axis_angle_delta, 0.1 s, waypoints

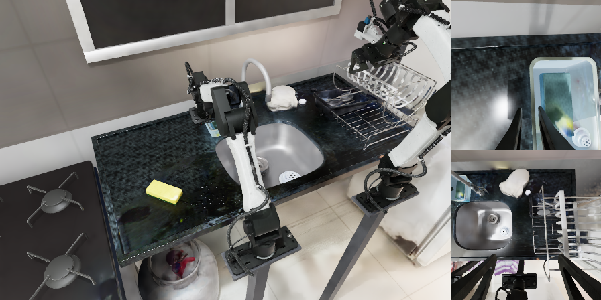R 277 -278 313, 48 -1 -88, -2 -100 0, 94. L 560 168 43, 46 -15 -87, -9 -99 13, 25. Camera -346 503 794, 66 -31 -69, -42 -91 0

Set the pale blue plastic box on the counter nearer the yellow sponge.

left position: 0.4 -0.1 -0.5; rotation: 0.65 -0.70 0.30 1.0; gripper: 2.4
